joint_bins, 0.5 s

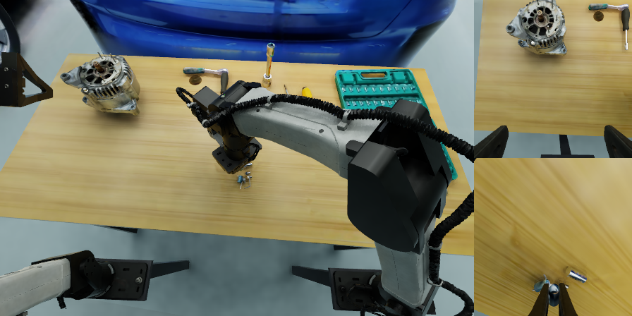R joints 49 128 102 -65 0 8, 279 11 40, -1 -2 -100, 66 -75 1, 11. L joints 13 78 98 -83 6 12, 279 357 316, 46 0 -89, -1 -100 -1, 94. Camera 57 -3 575, 41 3 -91, 4 -100 -2

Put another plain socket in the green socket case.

97 95 91 133 129 84 18 128 128 128 128 128 128 255
